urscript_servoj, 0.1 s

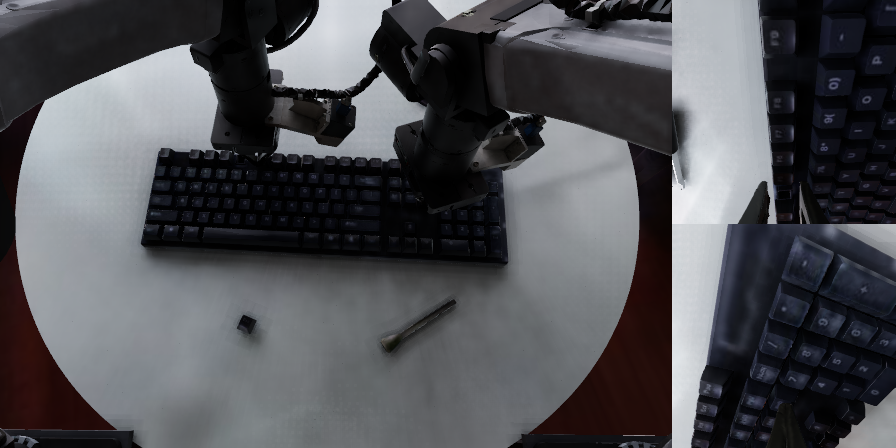R joints 33 113 80 -57 0 105, 301 -114 42, -1 0 -100, -95 -32 1, 0. L joints -32 128 103 -67 0 62, 359 88 46, -3 2 -100, -100 6 3, 23. Camera 59 -8 549, 38 0 -93, 1 -100 0
servoj([0.5787, 1.9792, 1.3909, -0.9923, -0.0053, 1.8242]) # right
rq_move(255) # right
servoj([-0.5543, 2.2339, 1.8041, -1.1732, 0.0024, 1.0766]) # left
rq_move(192) # left

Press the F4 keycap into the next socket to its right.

servoj([0.5787, 2.0329, 1.3586, -0.9132, -0.0052, 1.8300]) # right
servoj([-0.4859, 2.1481, 1.7427, -1.1800, 0.0051, 1.1405]) # left
rq_move(196) # left
